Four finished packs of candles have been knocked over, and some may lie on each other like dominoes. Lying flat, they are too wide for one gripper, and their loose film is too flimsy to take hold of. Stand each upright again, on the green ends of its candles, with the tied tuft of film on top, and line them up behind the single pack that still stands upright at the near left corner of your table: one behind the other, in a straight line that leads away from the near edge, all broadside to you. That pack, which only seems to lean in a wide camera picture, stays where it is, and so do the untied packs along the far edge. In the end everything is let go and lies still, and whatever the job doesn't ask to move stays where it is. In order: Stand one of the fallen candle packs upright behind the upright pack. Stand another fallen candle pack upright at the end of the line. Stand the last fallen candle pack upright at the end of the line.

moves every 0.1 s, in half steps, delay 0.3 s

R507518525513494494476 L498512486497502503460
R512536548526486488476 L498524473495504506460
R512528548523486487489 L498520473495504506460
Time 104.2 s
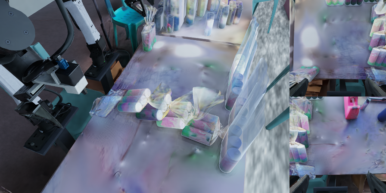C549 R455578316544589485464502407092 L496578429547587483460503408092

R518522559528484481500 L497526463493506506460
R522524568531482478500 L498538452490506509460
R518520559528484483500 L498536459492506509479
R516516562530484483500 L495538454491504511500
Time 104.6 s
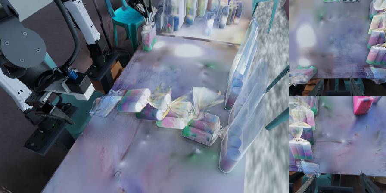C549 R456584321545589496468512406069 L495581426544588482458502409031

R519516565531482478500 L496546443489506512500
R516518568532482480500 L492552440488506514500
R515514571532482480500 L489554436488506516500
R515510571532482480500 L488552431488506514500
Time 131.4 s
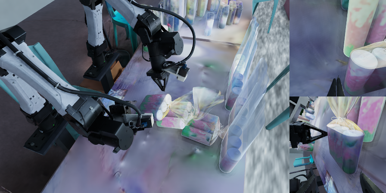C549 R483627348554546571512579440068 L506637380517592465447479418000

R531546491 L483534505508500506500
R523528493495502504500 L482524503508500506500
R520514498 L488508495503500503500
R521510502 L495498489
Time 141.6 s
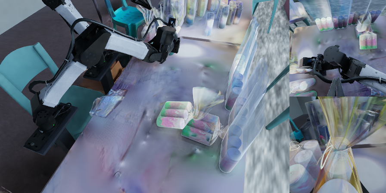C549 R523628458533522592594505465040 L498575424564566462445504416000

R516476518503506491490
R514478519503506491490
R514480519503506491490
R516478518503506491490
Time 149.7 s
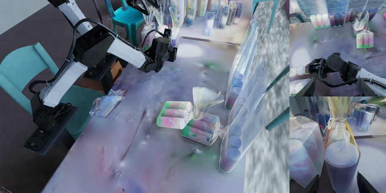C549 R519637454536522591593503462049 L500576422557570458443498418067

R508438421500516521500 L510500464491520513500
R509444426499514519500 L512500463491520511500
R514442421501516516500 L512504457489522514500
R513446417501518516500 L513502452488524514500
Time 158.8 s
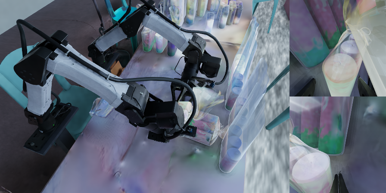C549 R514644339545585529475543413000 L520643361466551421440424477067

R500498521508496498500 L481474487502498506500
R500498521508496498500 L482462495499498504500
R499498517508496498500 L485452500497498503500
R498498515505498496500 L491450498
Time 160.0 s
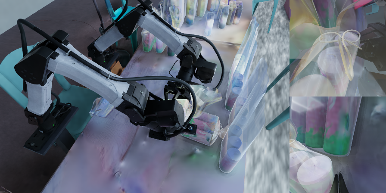C549 R514644341545584531476545414000 L512641357459549423446419477068

R494502487497504503500 L511474486481502499500
R494500487 L509484489485502500500
R494500487 L508488491490500501500
R494500487 L508490491490500501500
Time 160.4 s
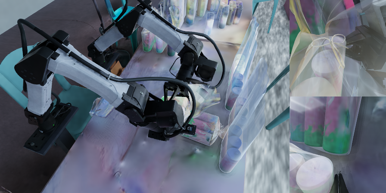C549 R513644341545583532476546415000 L512637356458544420445418484068

R494500487 L506488492492500502500
R494500487 L507488494492500502500
R494500487 L508490491492500500500
R494500487 L507490494492500500500
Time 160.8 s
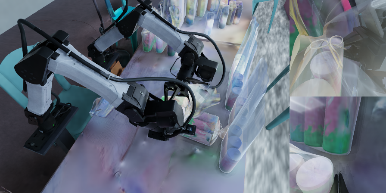C549 R513644341545583532475546415000 L512637356458543420445418486068

R497500489 L503494497
R498498488 L504496499
R499498490
R500498494
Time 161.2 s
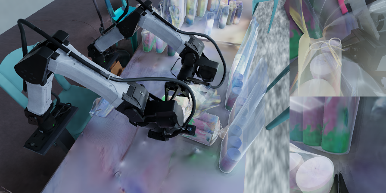C549 R513645341545584532475546415000 L513636355457540419445417488068

R501498496
R501498496
R501498496
R501498498
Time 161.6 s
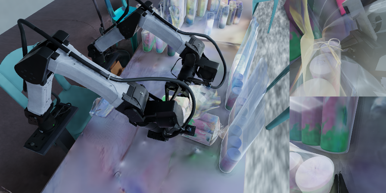C549 R513645341544584531474545415000 L513635354457539418445417489068

hold
hold
hold
hold
hold
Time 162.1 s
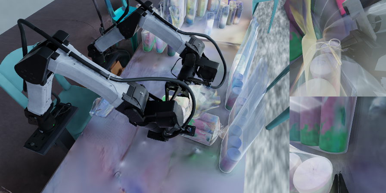C549 R513645340544584530474544414000 L513635354457539418445417489068

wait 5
L500500500502500499460
L500502500502500499460
L502502499500500500460
L503502497496500501463
R501498502 L503502495496500501463
R500498500 L501502496498500501463
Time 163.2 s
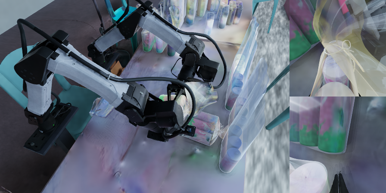C549 R513645340544585529474544414000 L513636355458541419444418488038

R497500497 L498482494
R495500491500500500500 L496466495500498500490
R486484473 L498442494
R476470453 L496418493
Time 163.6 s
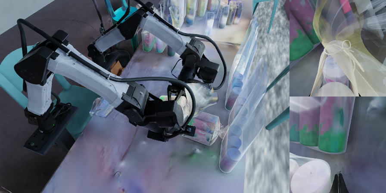C549 R513645340544585530474544414000 L513637355457541419445418488038

R474438441 L500386492
R482412441 L499364490494498493490
R503422460497498490500 L506368492504490484490
R518444476496498487500 L508380498516482476490
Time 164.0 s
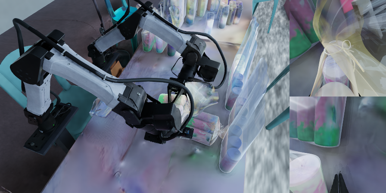C549 R509643336542586530472543414000 L513634355457542420447416485038

R514476492498498492500 L513398509526474476490
R509492495 L515420523531466478490
R509494495 L523452535535460483490
R509494495 L530476543536458487490
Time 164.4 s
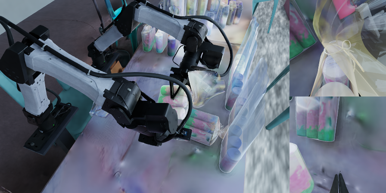C549 R507633331544585529473543414000 L516621354463549421442421479038

R509494495 L536486550535454485490
R507498496 L541486554532454482490
R503504497 L543480560531452478490
R499508498 L549474567529450477490
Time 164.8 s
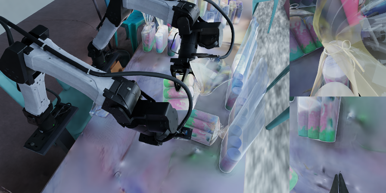C549 R508632331544585529474543414000 L520615357482564425439433458038

R499508498 L551474574528448475490
R499510498 L554476578527448473490
R499508498 L552480583527446473490
R499508498 L551480587527446473490
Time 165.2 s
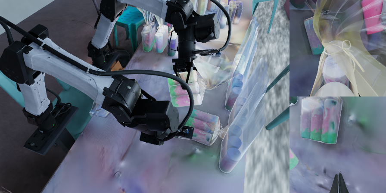C549 R508631330545584529475543414000 L526617363503575434443447437038

R500508500 L550476591527444473490
R498506501 L551474593526444469490
L548470598528444467490
L545468601528442467490
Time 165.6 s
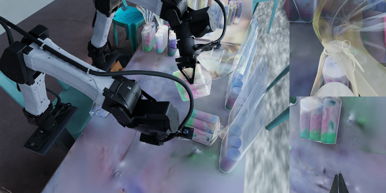C549 R508631330545584529474543414000 L532619371521581446452460422038

L542466606528442467490
L541464609527440465490
L536462613527440465490
L532460616527440463490
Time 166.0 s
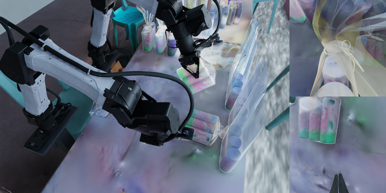C549 R508632330545585529474543414000 L538621380540584463467476409038

L529456617528440462490
L525452620528438460490
L521450619528438460490
L515448621527438458490
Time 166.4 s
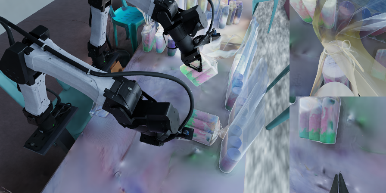C549 R508632330545585529474543414000 L543622392557581486487492401038

L509446622529436458490
L503444622529436458490
L499442621529436458490
L495440623531436455490
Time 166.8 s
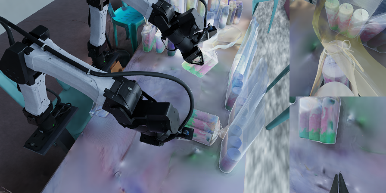C549 R508632330545585529474543414000 L546623403567573508508503400038

L490438620530436454490
L484438620531436455490
L479442617531434455490
L476444616532434455490
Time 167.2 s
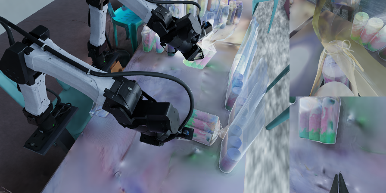C549 R508632330545585529474543414000 L548624413572564528528511405038

L472454610533434457490
L468468610534434461490
L465486606535434464490
L462500603536432466490
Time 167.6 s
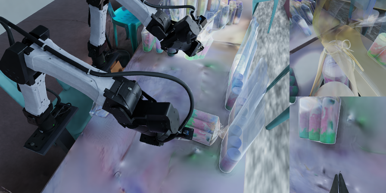C549 R508632330545585529474543414000 L549620425573545552552513416038

L459508602536432466490
L458508598535432464490
L458510596530442474490
L459506587524452482490
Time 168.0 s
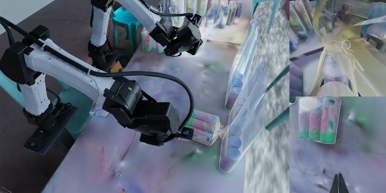C549 R508632330545585529474543414000 L550622435564529571572511431038

L462498576520460484490
L466492560518468484490
L465494550517472489490
L459500546518474497490
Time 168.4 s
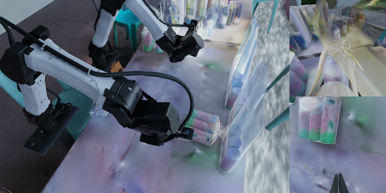C549 R508632330545585529474543414000 L550628445552520583583511445038

L459502544518474497490
L459500544518474497490
L460498541517476495490
L460494539517476493490
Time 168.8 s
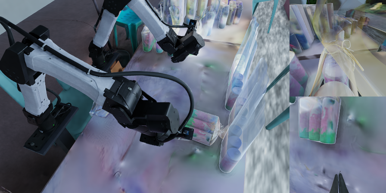C549 R508632330545585529474543414000 L550630450548517586587506450038

L460496539517476495490
L459494537518476497490
L460490533518478497490
L460486528518478497490
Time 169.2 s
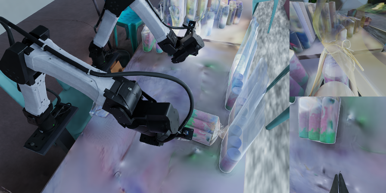C549 R508632330545585529474543414000 L550633452546517587588506452038

L462484526516478497490
L462484526516478497490
L466480525517478493490
L469478522516480491490
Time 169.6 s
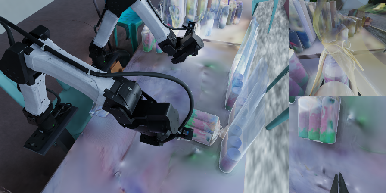C549 R508632330545585529474543414000 L549634454545517588588507453038

L472480519515484494490
L477486513512486498490
L484488509509490502490
L491488505506494498490
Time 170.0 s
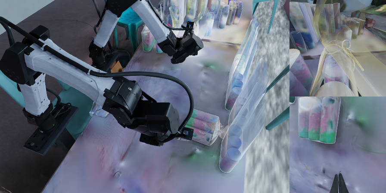C549 R508632330545585529474543414000 L548633455542514590590507457038

L499488502503496495490
L500492500
hold
hold
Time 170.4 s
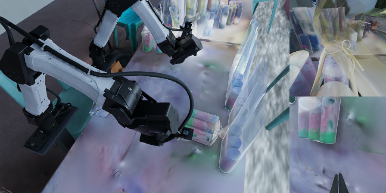C549 R508632330545585529474543414000 L545633457538510592592509461038

L504498499
L504498499
L504498499
L504498499
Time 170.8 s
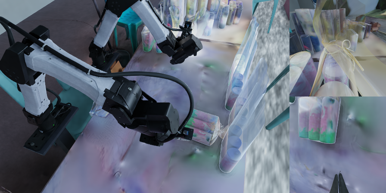C549 R508632330545585529474543414000 L545632457537509593592509463038

L504498499
L504498499
L504498499
L504498499
L504498499
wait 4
L497514505
L497526509
L495528510
L486544510503498510490
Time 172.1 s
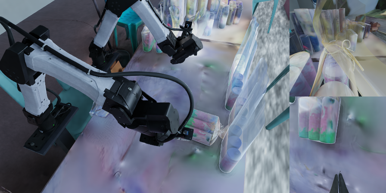C549 R508632330545585529474543414000 L545632457537509592592508462038

L484550509502498512490
L483546507501500510490
L487540504502500506509
L487536504
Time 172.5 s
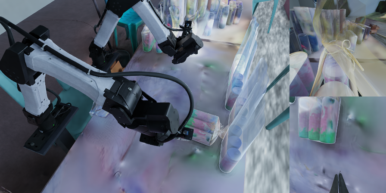C549 R508632330545585529474543414000 L547632458537509593593504463038

L484538503503500510500
L482538503503500511500
L482532503503500511517
L482526503503500510517
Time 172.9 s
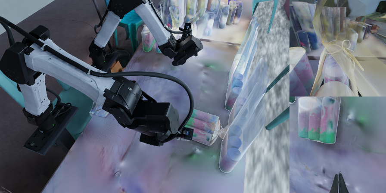C549 R508632330545585529474543414000 L547635458536509593593503463038

L490524501501500510512
L497522497501502510500
L499520496500504506500
L501520498497504505500
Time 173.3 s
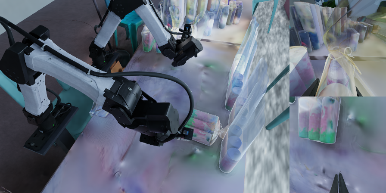C549 R508632330544585529474543414000 L546636459535508593593505465055

L497526497498504509500
L497526497498504509500
L499524496498504507500
L497524497498504507500
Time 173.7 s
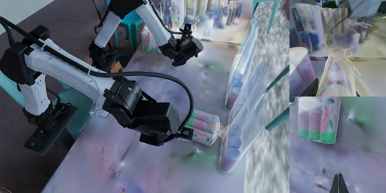C549 R508632330544585529474543414000 L546635459535507594594504465057

L497524497498504507500
L499522496498504507500
L498522499500504506500
L498516499
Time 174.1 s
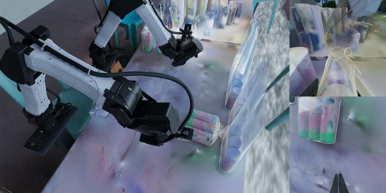C549 R508632330544585529474543414000 L546635459534508594594506465057

L496510499
L496508499502500506500
L496504499
hold
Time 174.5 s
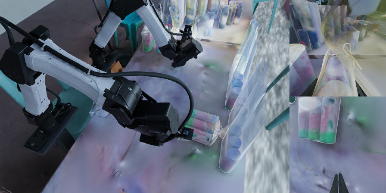C549 R508632330544585529474543414000 L546637459536509593593506464057

hold
hold
L496496493499502498500
R502498499 L493494483500504500500
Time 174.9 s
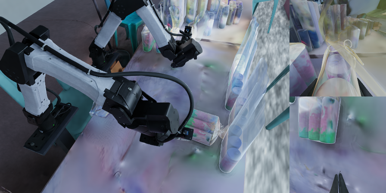C549 R508632330544585529474543414000 L545638459536509593593509464057

R502496499 L488488468499508498500
R502494499 L486478452499514496500
R504490499499500496500 L481466435498518494500
R506486498 L480448425497522490500
R506484498498500494500 L487440435497518489500
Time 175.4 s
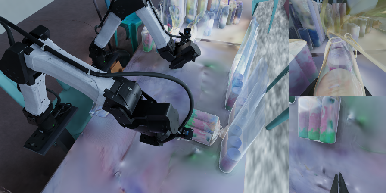C549 R508632330544585529474543414000 L544640457537510593592511462057

R506478498497500490500 L491442434493524496460
R508470498495500489500 L492448429490530503460
R510462497494500485500 L499452421486538510464
R513454494492500481500 L510456416485542513482
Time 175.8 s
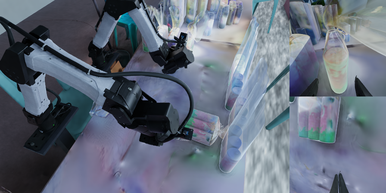C549 R508632330544585529474543414000 L539639445548510587586512451047

R519456492492500479500 L520464415484544515500
R522460491490500480500 L524470413484546517500
R528468488490500480500 L529470410484548517500
R533472484490500480500 L534464404484550517500
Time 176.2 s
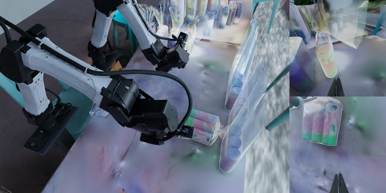C549 R509630330549583527476543413000 L538634434562518577575515436000

R538472480489500478500 L539456399484550515500
R541474477487500479500 L543446393481552512500
R528482483492500486500 L536444416482538503500
R528482481492502486500 L534440417482538503500
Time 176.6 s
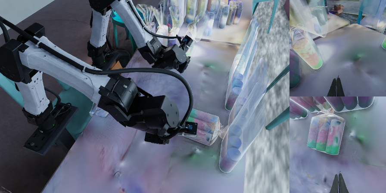C549 R514626328558578524481542411000 L540636422573532560556521420000

R535478477491502484500 L533438409483542505500
R529482479492502488500 L531436422484536501500
R529482479492502488500 L531428414481538499500
R537476477489502484500 L527426408482542503500
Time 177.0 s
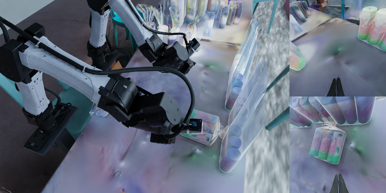C549 R519623326565573521485540410000 L544635411580543543538520410000

R534480480492502486500 L524426420483536499500
R533480478492502486500 L524422412481540499500
R535476477489502484500 L520422406482546501500
R530482481490502488500 L518422421482536497500
